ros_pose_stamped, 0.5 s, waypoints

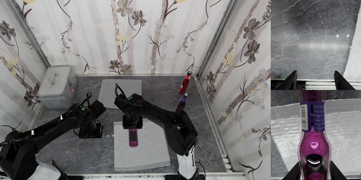R 255 -45 93, -2 -1 -100, 3 -100 1, 49. L 205 163 98, -1 0 -100, 2 -100 0, 66. Camera -120 -48 891, 63 -1 -78, -1 -100 1
right_pose: {position: {x: 0.2548, y: -0.0451, z: 0.0928}, orientation: {x: 1.000, y: 0.013, z: -0.011, w: 0.004}}
right_gripper: {position: 0.0487}
left_pose: {position: {x: 0.2054, y: 0.1625, z: 0.0983}, orientation: {x: 1.000, y: 0.011, z: -0.007, w: 0.001}}
left_gripper: {position: 0.0662}

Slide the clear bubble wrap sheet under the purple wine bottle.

right_pose: {position: {x: 0.2640, y: -0.1152, z: 0.1328}, orientation: {x: 1.000, y: 0.026, z: -0.007, w: 0.001}}
right_gripper: {position: 0.0305}
left_pose: {position: {x: 0.2144, y: 0.0824, z: 0.0983}, orientation: {x: 1.000, y: 0.023, z: -0.002, w: 0.002}}
left_gripper: {position: 0.0702}
